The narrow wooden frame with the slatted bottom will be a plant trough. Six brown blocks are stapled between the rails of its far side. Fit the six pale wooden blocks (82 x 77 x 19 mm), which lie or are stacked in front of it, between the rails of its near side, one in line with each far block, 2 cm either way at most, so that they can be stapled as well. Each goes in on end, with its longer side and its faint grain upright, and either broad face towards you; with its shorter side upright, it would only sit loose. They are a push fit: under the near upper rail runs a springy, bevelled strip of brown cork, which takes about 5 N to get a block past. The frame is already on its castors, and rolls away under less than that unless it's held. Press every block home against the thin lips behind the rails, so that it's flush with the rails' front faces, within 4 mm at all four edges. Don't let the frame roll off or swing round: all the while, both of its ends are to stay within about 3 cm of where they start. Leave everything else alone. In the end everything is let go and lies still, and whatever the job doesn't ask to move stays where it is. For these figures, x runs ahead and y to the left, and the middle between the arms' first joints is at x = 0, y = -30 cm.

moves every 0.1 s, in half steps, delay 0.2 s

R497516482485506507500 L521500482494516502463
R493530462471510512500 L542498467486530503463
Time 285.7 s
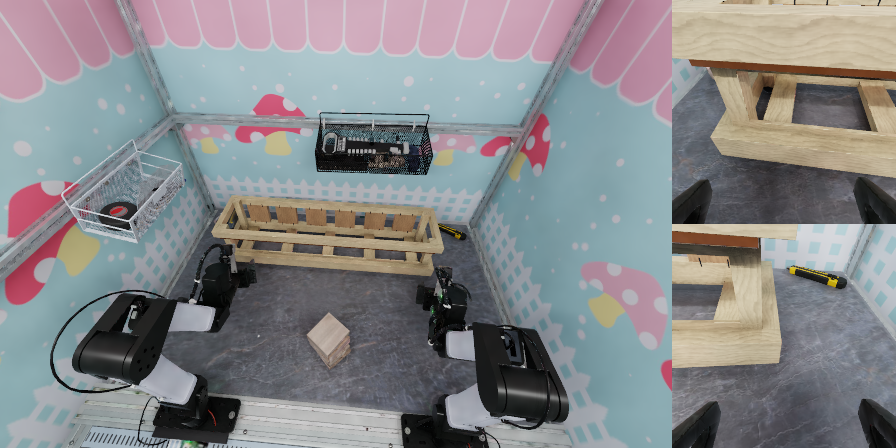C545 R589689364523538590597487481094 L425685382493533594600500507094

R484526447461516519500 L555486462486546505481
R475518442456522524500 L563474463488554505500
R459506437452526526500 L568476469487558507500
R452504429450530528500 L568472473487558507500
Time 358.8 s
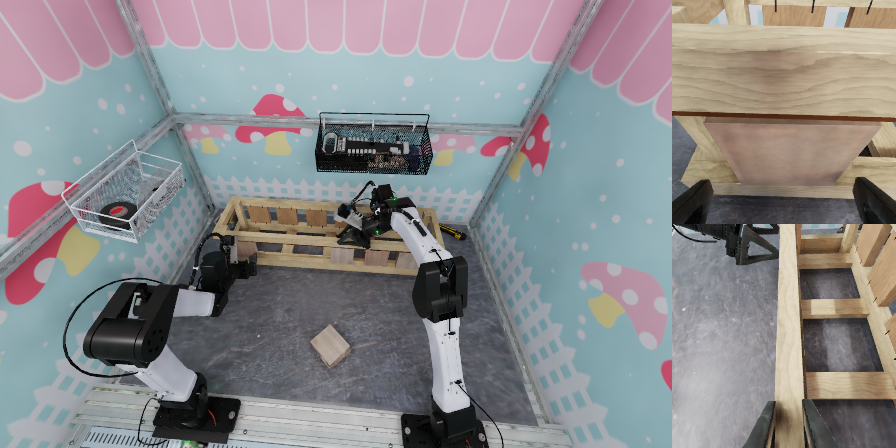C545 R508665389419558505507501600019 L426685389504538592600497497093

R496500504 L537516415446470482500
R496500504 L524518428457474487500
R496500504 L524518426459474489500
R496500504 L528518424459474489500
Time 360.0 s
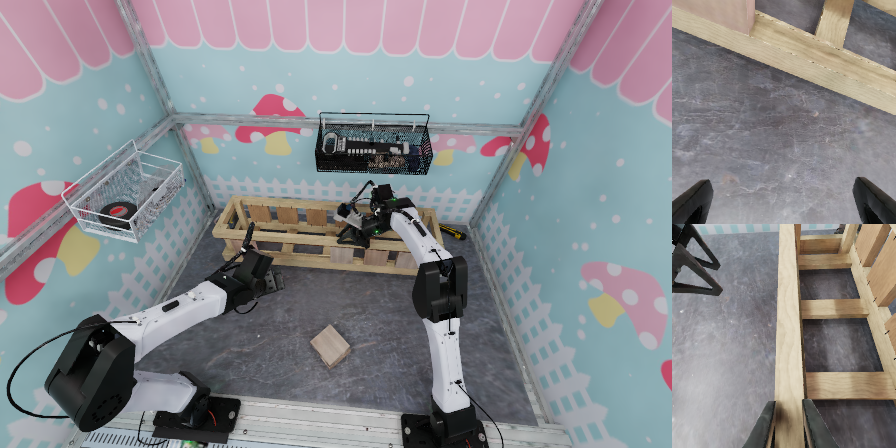C545 R508665389418558506508501600019 L452684362501579562595479524093

L545512430467478493500
L549510430467480493500
L551512428465482491500
L553512428463482489500
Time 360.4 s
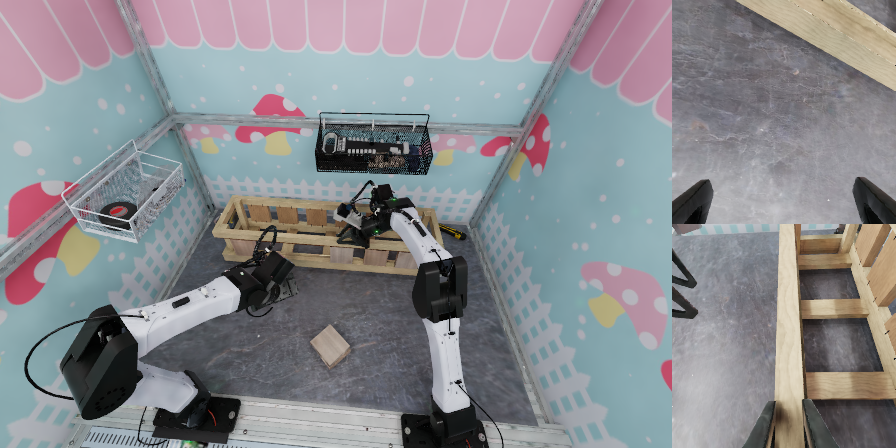C545 R508665389418558506508501600019 L464684353503586551592477533093

L553512430463482489500
L557514427463484491500
L558514425461484491500
L553514430463486491500
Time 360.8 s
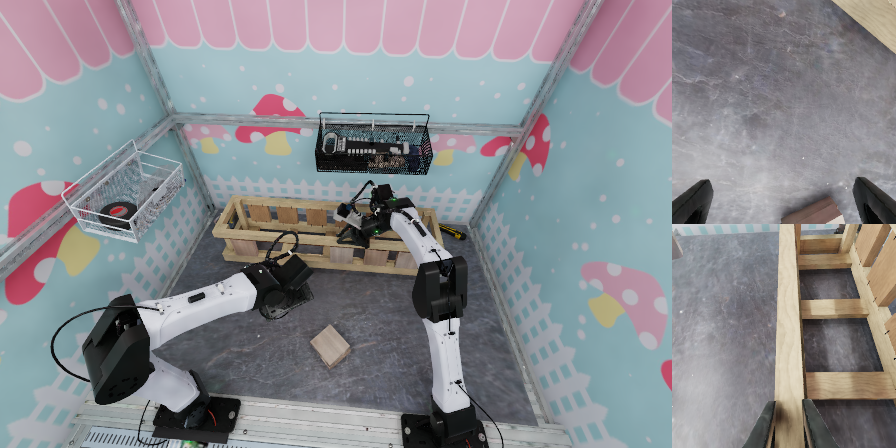C545 R508665389418558506508501600019 L475685345507592538588476541093

L551512432461484491500
L551512430459484489500
L543510438463486493500
L540512441463488493500
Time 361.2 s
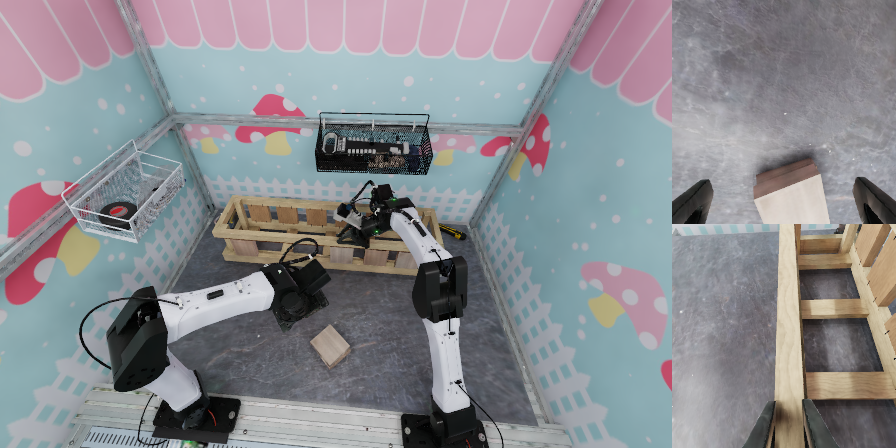C545 R508665389418558506508501600019 L486686336513596524584477549093

L534512447465490495500
L530512451467490495500
L515510461476494498500
L511508463476494498500
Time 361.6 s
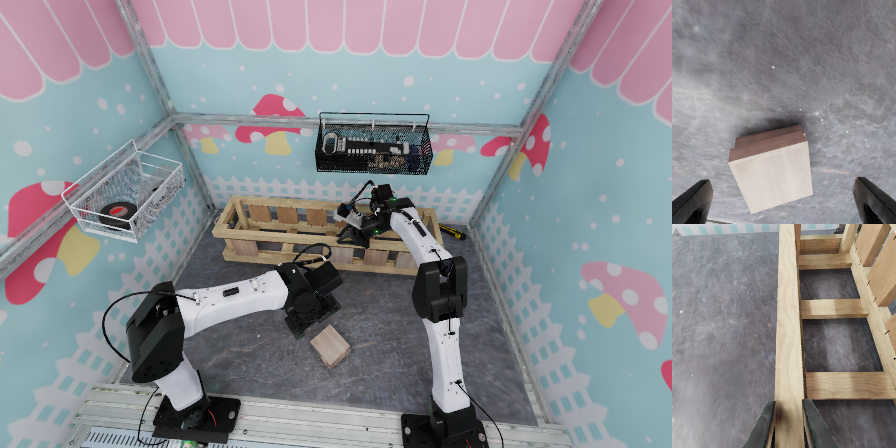C545 R508665389419558506508501600019 L495687330518598510580479556093

L509508467476494498500
L512510469476494498500
L508510469476494500500
L504508474480494502500
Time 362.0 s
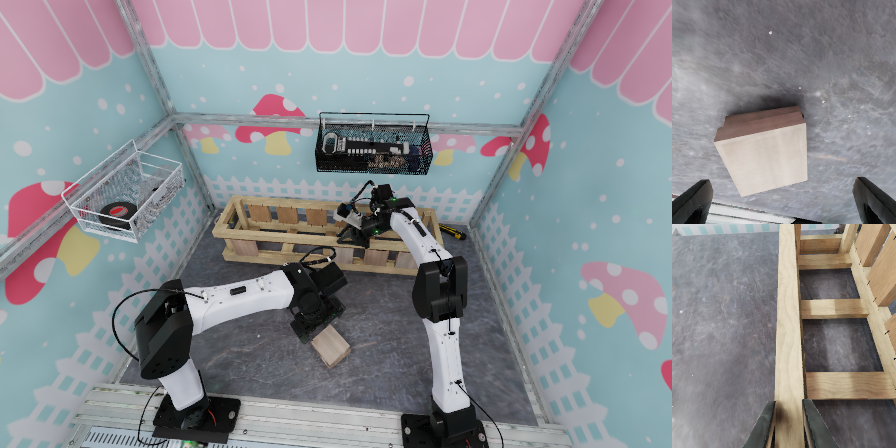C545 R508665389419558506508501600019 L499688327522597502578481560093

L502508478478494500500
L500512478476492498500
L500516476472492498500
L496514480476492500500
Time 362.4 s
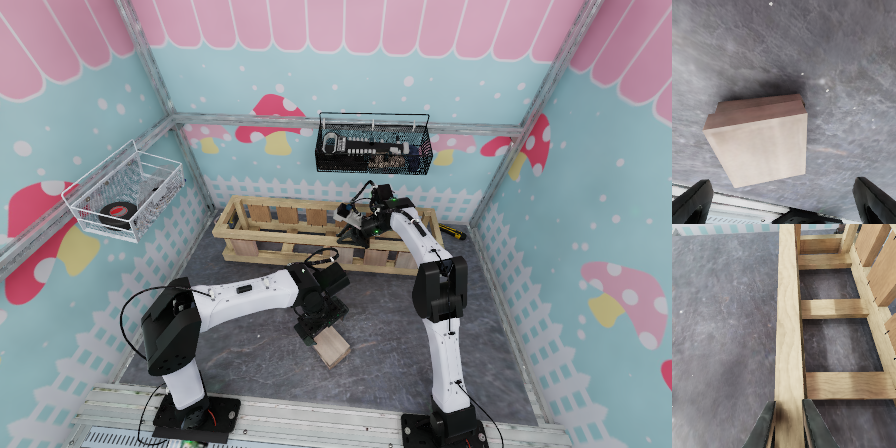C545 R508665389419558506508501600019 L502689325525597495576483562093

L493510487482494501500
L491504491488494501500
L491502493490496503500
L489502493492496503500
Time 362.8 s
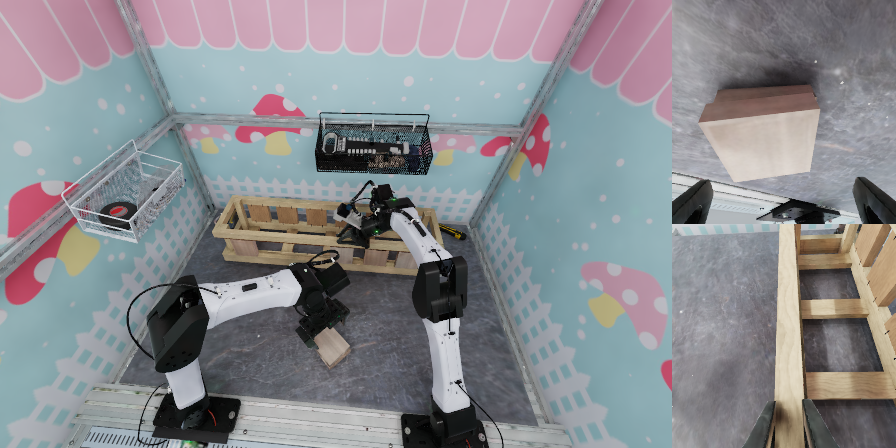C545 R508665389419558506508501600019 L503691323527596488575487565093

L489502493492496505500
L489502493494496504500
L490502495494498504500
L492502497
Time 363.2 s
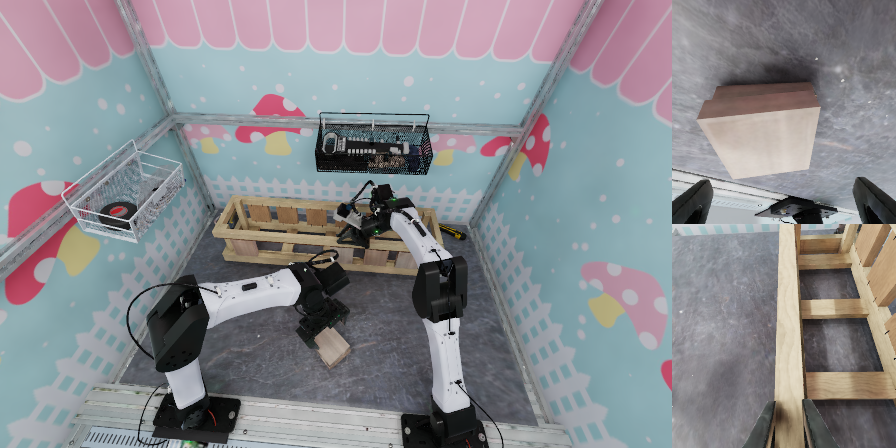C545 R508665389419558506508501600019 L503691323528595487574488566093

L494502496
hold
hold
hold
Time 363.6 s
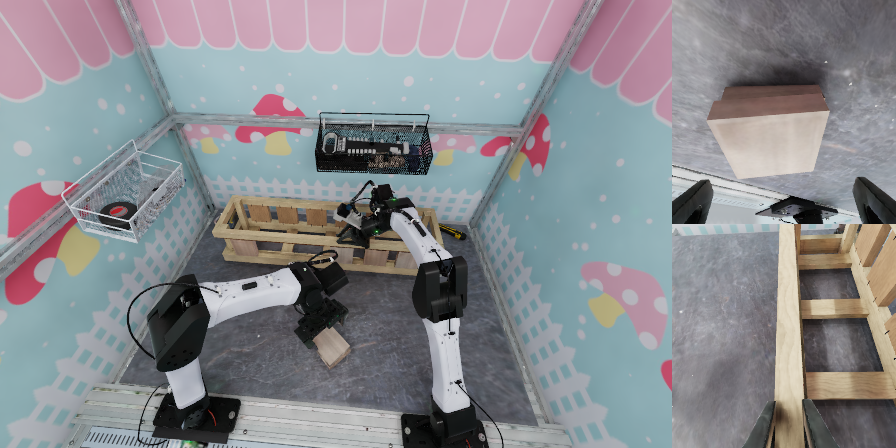C545 R508665389419558506508501600019 L502691323527595485573490567093

hold
L498516502498500504500
L494534504495500508500
L494544502493500511500
L492542501493500511500
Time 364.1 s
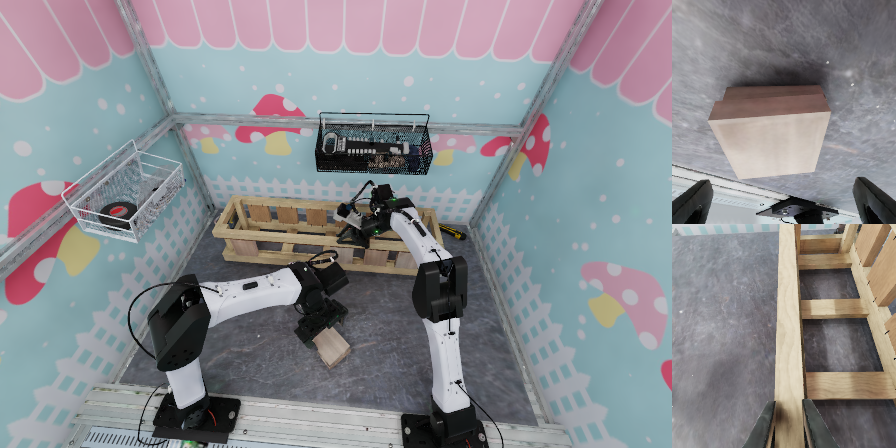C545 R508665389419558506508501600019 L502692323526595484574492567093

L496534500497502508500
L498532502496502506500
L500528504
L500526504500504502500
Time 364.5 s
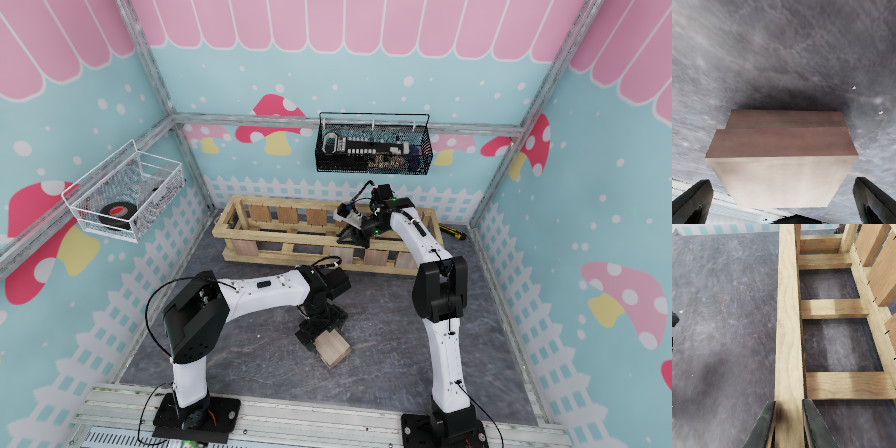C545 R508665389419558506508501600019 L501699322519596480574499568093

L502514506502504500460
L502508506502504498460
L500506504502502498460
L500506504502502500460
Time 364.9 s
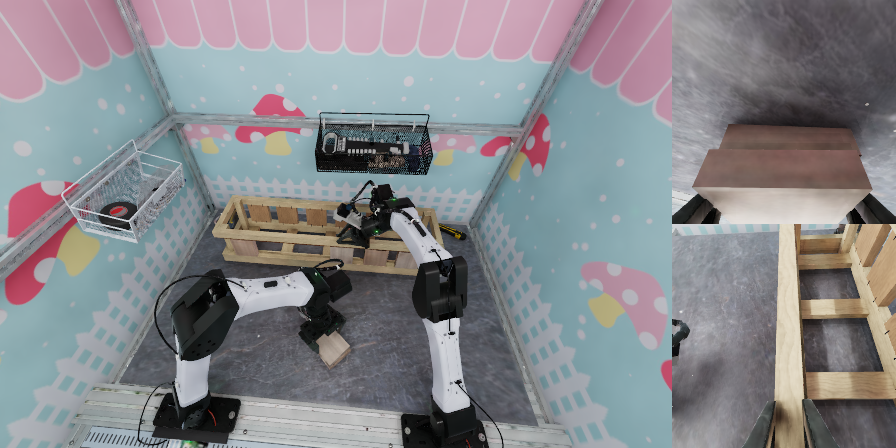C545 R508665389419558506508501600019 L501702322517596478574502567077

L500506504502502500460
L492484503502502504490
L484464503503502508490
L479446512517506513490
L475436520533512515490
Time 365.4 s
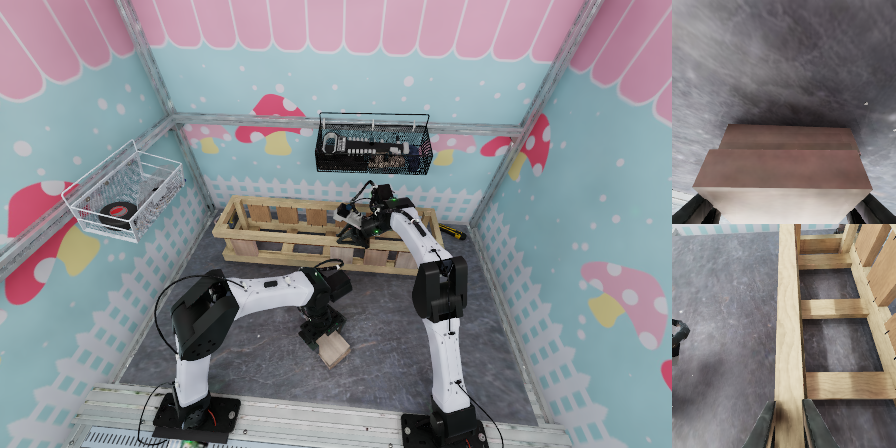C545 R508665389419558506508501600019 L501701322517596478574502567077

L470432524545516517490
L468424529553520516490
L467424537555522516490
L462430547557522516490
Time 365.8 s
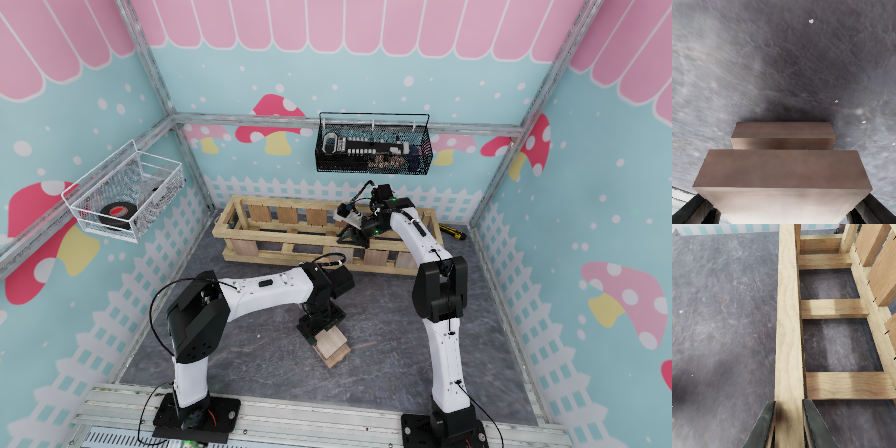C545 R508665389419558506508501600019 L498695326510599490577498564077

L456436556557520516490
L452438558557520516490
L447444560560522517490
L443450565560522517490
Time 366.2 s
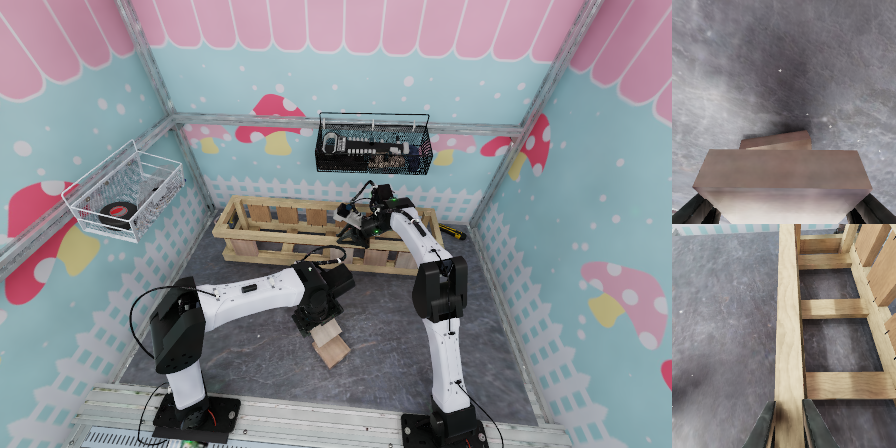C545 R508665389419558506508501600019 L494687332504599514583489554077

L445454570560522517490
L448452578561522515490
L449450586563520513490
L445448593565520513490
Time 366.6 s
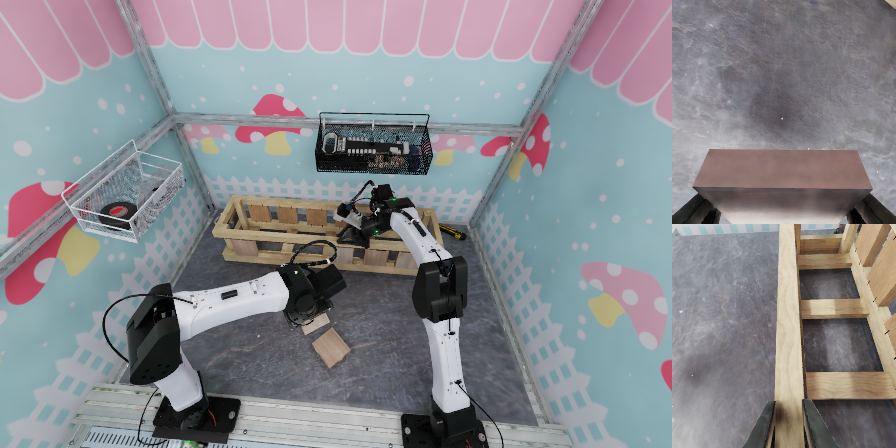C545 R508665389419558506508501600019 L487682339499593536590485541077

L447446596567520513490
L451444596569520511490
L455440598569520511490
L459436597571518509490
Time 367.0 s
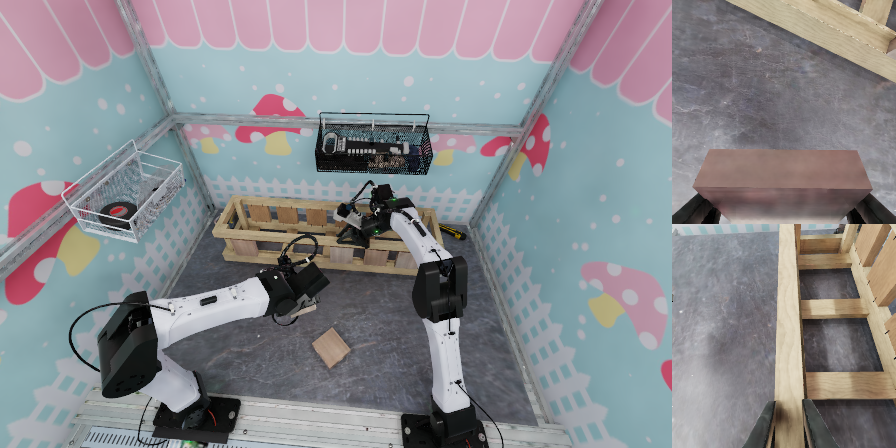C545 R508665389419558506508501600019 L477680350498582557595483528077

L461430597573518508490
L463426593575518506490
L467422589577518506490
L471416587579518504490
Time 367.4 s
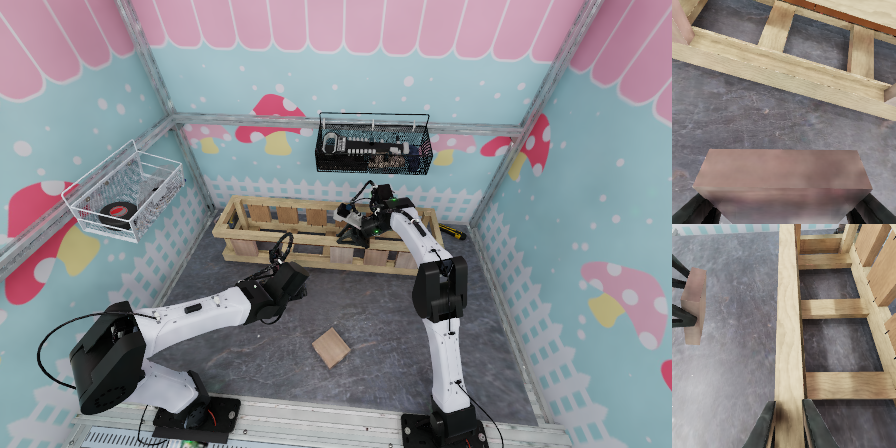C545 R508665389419558506508501600019 L468679361499565576598485514077

L472422578575516504490
L473428570571516505490
L488436549556512500490
L493448539550512500490
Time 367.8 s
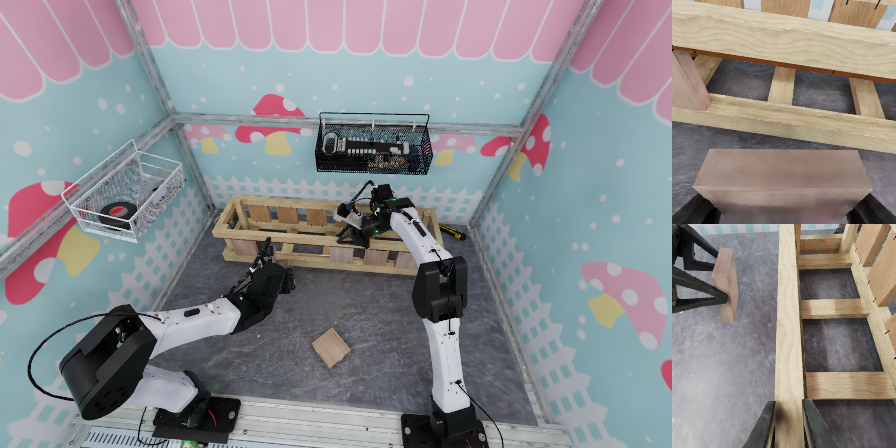C545 R508665389419558506508501600019 L460678372501544590600491503077

L497450534548512500490
L491458533544510501490
L494456523538508499490
L501448518536508495490
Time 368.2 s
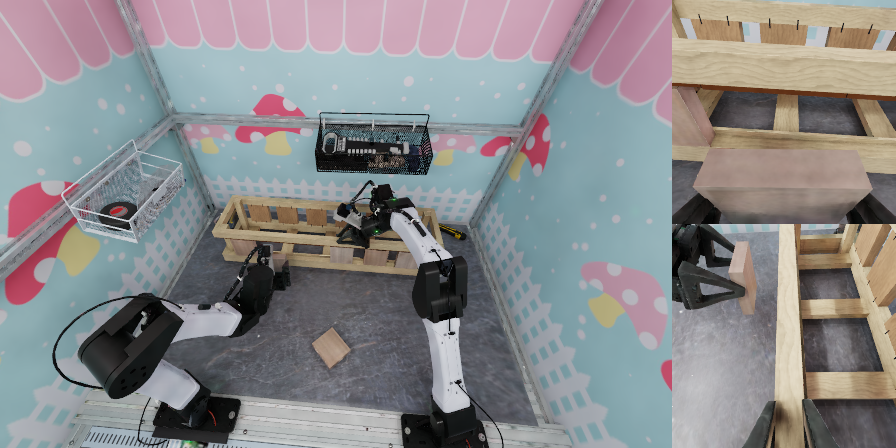C545 R508665389419558506508501600019 L456680378504531595600496497077

L503448516536508495490
L501460516532506496490
L497468512528504498490
L497464512528504498490
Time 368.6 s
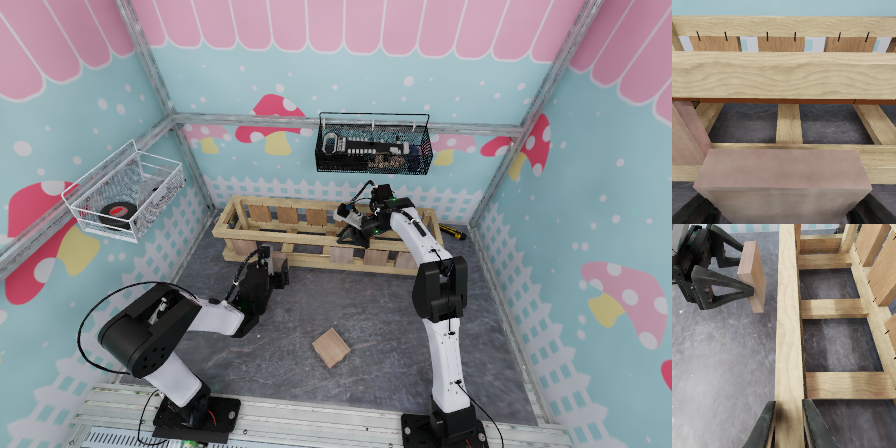C545 R508665389419558506508501600019 L456680381507523597600499493077

L497462512528504496490
L497462508526504496490
L498460504524504494490
L500456500522502494490
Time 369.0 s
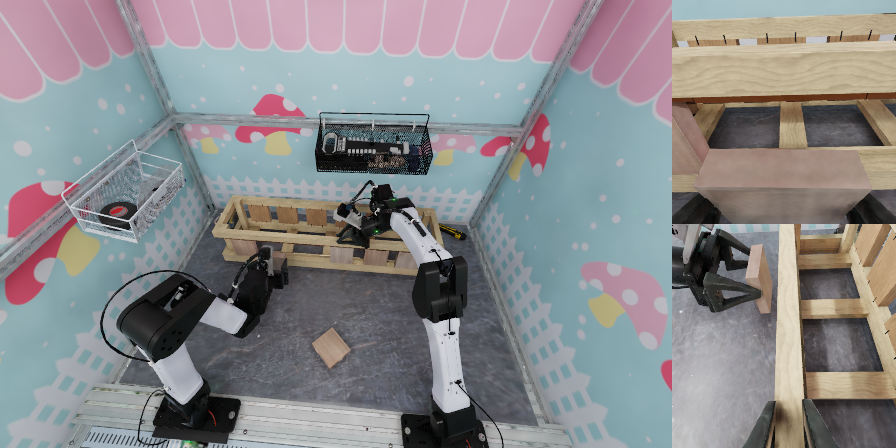C545 R508665389419558506508501600019 L455682383507519598600502492077

L500456498519502492490
L500462496517502493490
L500464496515500493490
L498466498514500495490
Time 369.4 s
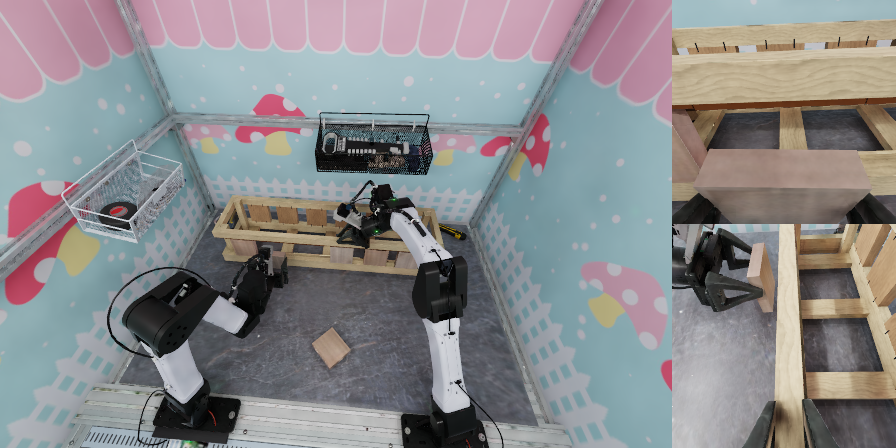C545 R508665389419558506508501600019 L455681384508516598600503491077

L498470500512500495490
L498476500510500495490
L500482500506500498490
L500488500
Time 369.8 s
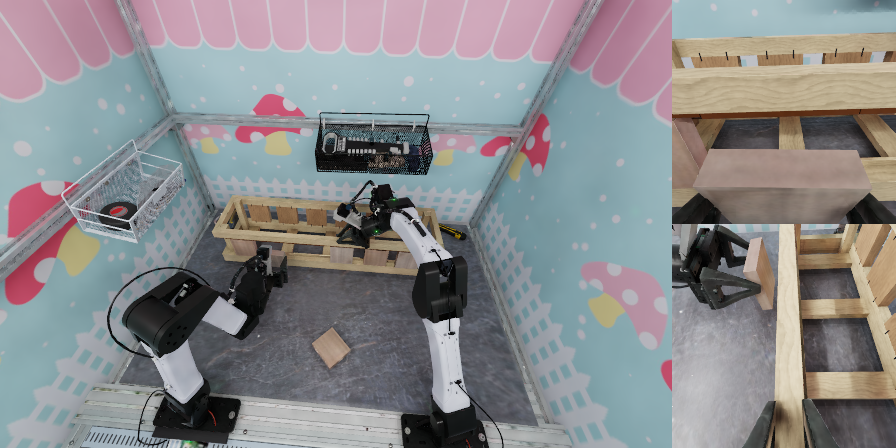C545 R508665389419558506508501600019 L455679383509512599600501491077

L500492500
L500494500
hold
hold
